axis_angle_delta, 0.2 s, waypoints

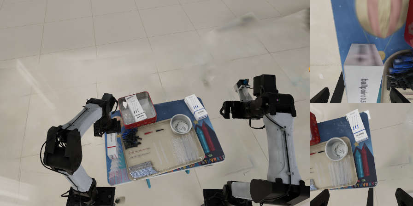R 287 -297 293, 42 19 -89, 9 -98 -17, 95. L 283 253 73, -5 0 -100, 19 -98 -1, 82. Camera -124 13 966, 56 1 -83, 2 -100 0

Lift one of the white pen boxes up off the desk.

right position: 1.1 4.6 -0.4; rotation: 0.98 0.05 0.21 9.6
left position: 0.8 -0.2 -1.9; rotation: -0.31 -0.95 -0.06 1.9; gripper: 8.1
